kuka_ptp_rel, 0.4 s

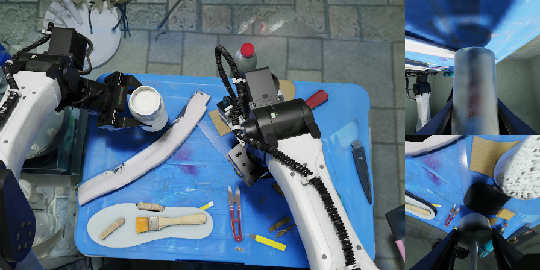R joints 18 104 85 -73 0 -22, 308 -129 118, -5 -2 -100, 65 -76 -1, 60. L joints 0 122 89 -59 54 -86, 394 91 101, -1 -81 -58, 100 -5 4, 55. Camera 204 -33 826, 20 1 -98, 7 -100 0

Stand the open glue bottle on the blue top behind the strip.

R: PTP_REL {A1 -0.67, A2 0.28, A3 -1.39, A4 1.33, A5 0.17, A6 -1.97}
R: GRIP(48.9)
L: PTP_REL {A1 1.70, A2 1.39, A3 1.33, A4 -0.09, A5 0.69, A6 -0.22}
L: GRIP(44.3)
